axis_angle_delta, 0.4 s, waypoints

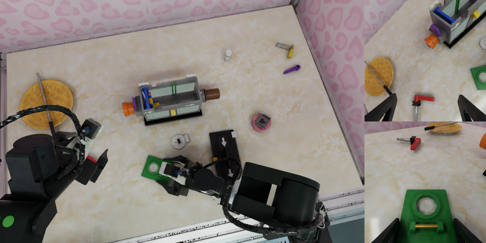R 220 47 13, 45 80 -39, 87 -49 -1, 69. L 305 202 194, 58 -27 -77, -65 -72 -24, 79. Camera 156 3 767, 27 -6 -96, -21 -98 0

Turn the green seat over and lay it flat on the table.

right position: 0.2 0.0 0.1; rotation: 0.44 -0.09 -0.89 0.8; gripper: 5.9
left position: 0.0 0.0 0.0; rotation: 0.80 0.48 -0.36 0.3; gripper: 7.8
